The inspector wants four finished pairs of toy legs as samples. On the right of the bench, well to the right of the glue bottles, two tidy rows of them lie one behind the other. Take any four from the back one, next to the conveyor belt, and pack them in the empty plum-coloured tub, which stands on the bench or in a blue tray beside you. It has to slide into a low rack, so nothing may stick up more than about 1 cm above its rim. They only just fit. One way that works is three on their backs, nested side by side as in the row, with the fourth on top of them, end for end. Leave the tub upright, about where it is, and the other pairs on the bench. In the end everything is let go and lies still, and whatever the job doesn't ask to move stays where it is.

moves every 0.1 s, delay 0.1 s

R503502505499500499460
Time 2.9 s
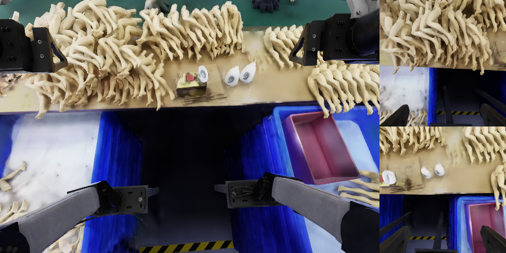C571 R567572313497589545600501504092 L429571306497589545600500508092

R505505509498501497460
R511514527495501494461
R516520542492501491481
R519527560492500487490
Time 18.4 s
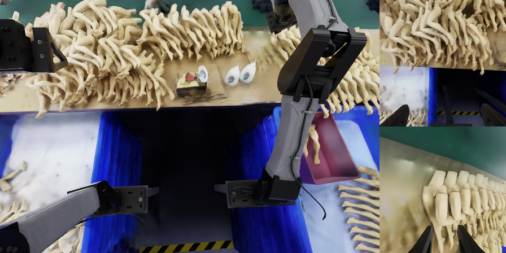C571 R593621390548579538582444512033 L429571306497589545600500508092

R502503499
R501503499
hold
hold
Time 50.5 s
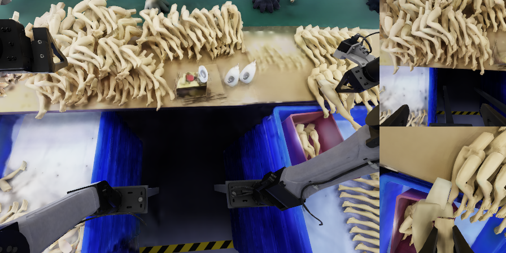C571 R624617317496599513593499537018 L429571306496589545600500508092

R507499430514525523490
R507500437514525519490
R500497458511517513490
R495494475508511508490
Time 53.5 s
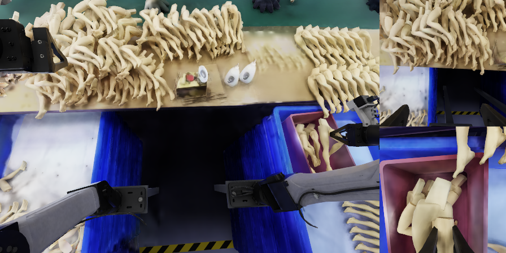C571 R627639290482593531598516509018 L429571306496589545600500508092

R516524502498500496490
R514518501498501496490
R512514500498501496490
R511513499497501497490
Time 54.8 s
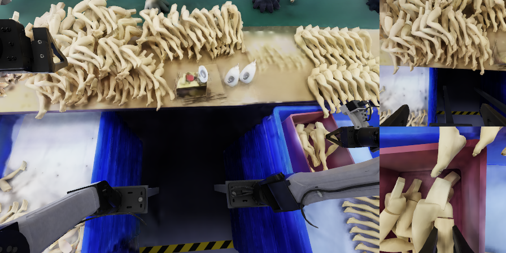C571 R631647290484594529599514508018 L429571306496589545600500508092

hold
hold
hold
R500499501500500501517
R500499501500500501517
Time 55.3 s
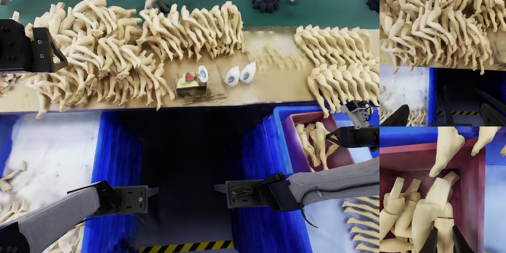C571 R631647290485594529599513508019 L429571306496589545600500508092

R500499501500500501513
hold
hold
hold
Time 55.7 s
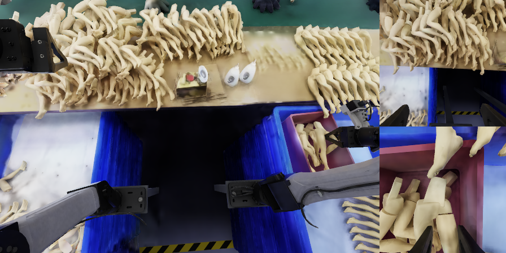C571 R631647291485594529599513509033 L429571306496589545600500508092

R496497498
R493494497499500503500
R492485494498500504500
R490476492498500506500
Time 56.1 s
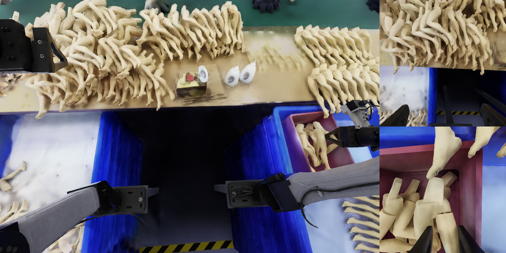C571 R631646290484594529599514509033 L429571306496589545600500508092

R491462491498500505500
R491450490498500505500
R495441492500500502536
R498436494501500499536
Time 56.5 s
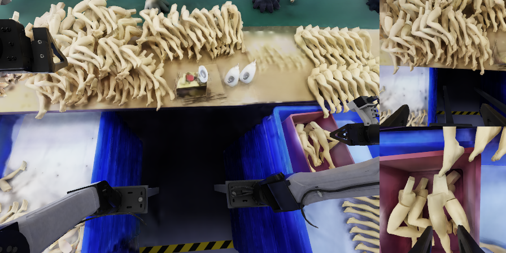C571 R631638290480594527598519508042 L429571306496589545600500508092

R500448496502500497519
R501462497502500496500
R498478496
R497485495
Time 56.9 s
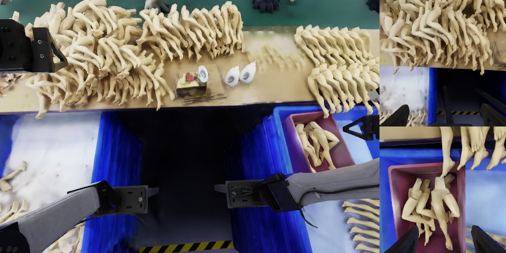C571 R633625291483594528598515509069 L429571306496589545600500508092

R498487495
R499487496
R500487496
R500487496
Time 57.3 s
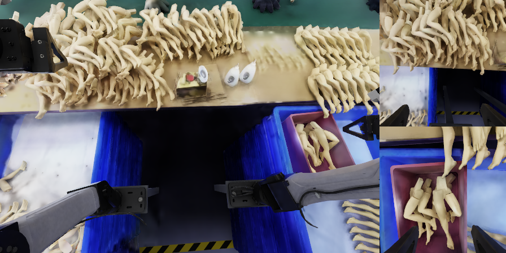C571 R632625291482594528598516509069 L429571306496589545600500508092

R500488497
R500492498
R501497498
hold
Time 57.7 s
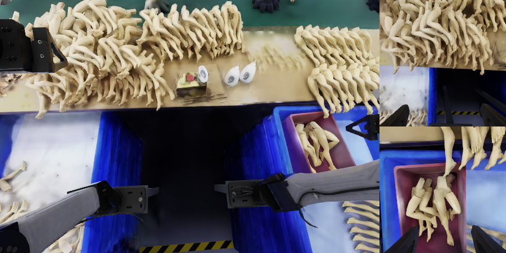C571 R632622290484594529599514508069 L429571306496589545600500508092

hold
hold
hold
hold
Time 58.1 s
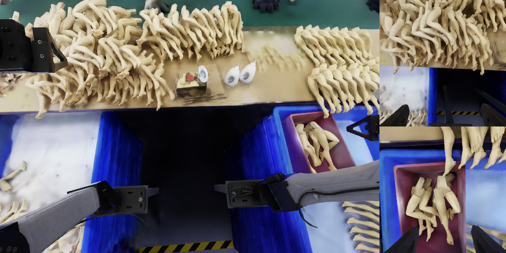C571 R632622290484594529599514509069 L429571306496589545600500508092

hold
hold
hold
hold
